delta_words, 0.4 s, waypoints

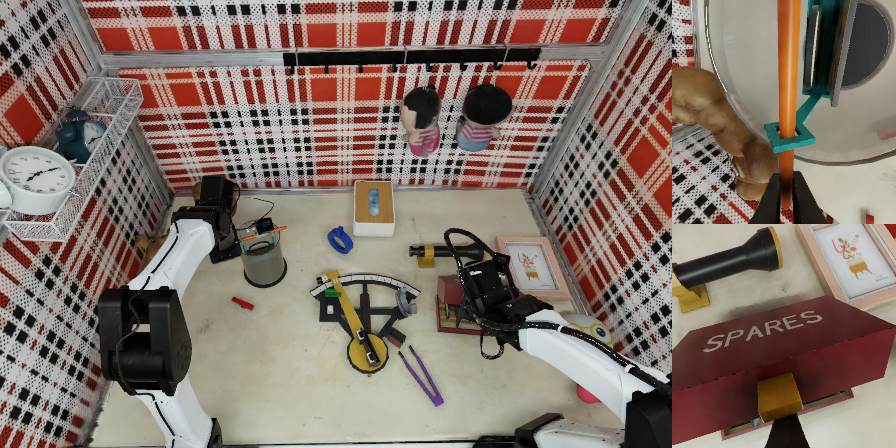R 316 789 423, 25 79 57, 93 -2 -37, 0. L -273 742 560, -18 88 45, 31 48 -82, 7. Camera 898, -1 77 64, 100 1 0

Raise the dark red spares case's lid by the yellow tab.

R right 3 up 15 away 26 tipnear 4 tipleft 2 L right 0 cw 1 open 15
